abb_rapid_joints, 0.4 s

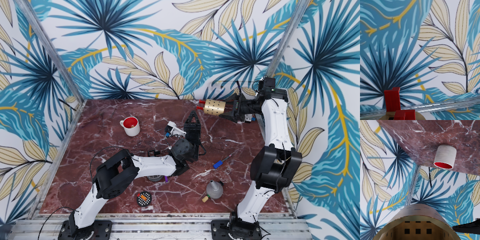R joints -13 106 110 -74 -55 96, 416 -261 296, 37 75 -54, -93 28 -25, 65. L joints -62 129 88 68 -54 -74, 390 -133 290, 97 -9 24, -23 13 96, 23. Camera -109 -65 883, 62 -1 -78, 0 -100 1
T_ROB_R: MoveAbsJ [-13.3,105.7,109.8,-73.6,-55.1,95.6], vmax, fine, tool0;
T_ROB_R: g_MoveTo 65.1;
T_ROB_L: MoveAbsJ [-61.8,129.4,88.3,67.5,-54.1,-74.1], vmax, fine, tool0;
T_ROB_L: g_MoveTo 22.9;

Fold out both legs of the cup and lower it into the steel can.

T_ROB_R: MoveAbsJ [-11.9,105.8,110.0,-75.7,-55.1,94.2], vmax, fine, tool0;
T_ROB_R: g_MoveTo 51.4;
T_ROB_L: MoveAbsJ [-61.0,128.5,88.3,64.9,-52.8,-74.7], vmax, fine, tool0;
T_ROB_L: g_MoveTo 23.7;
